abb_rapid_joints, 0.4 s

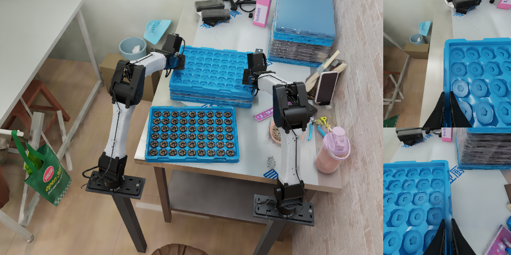R joints 19 120 88 -10 15 13, 549 -166 105, 76 -1 -65, -2 -100 0, 13. L joints -15 128 103 -19 -11 -10, 590 190 104, 73 1 -69, 0 -100 -1, 11. Camera -508 -74 1088, 60 11 -79, 17 -99 -1
T_ROB_R: MoveAbsJ [19.4,119.8,87.6,-10.0,15.4,13.0], vmax, fine, tool0;
T_ROB_R: g_MoveTo 13.1;
T_ROB_L: MoveAbsJ [-14.5,127.9,102.5,-19.2,-10.8,-10.2], vmax, fine, tool0;
T_ROB_L: g_MoveTo 11.3;

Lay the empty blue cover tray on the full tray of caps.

T_ROB_R: MoveAbsJ [19.5,119.7,87.3,-10.2,15.2,12.4], vmax, fine, tool0;
T_ROB_R: g_MoveTo 0.7;
T_ROB_L: MoveAbsJ [-14.5,127.8,102.3,-19.5,-10.7,-10.4], vmax, fine, tool0;
T_ROB_L: g_MoveTo 2.0;
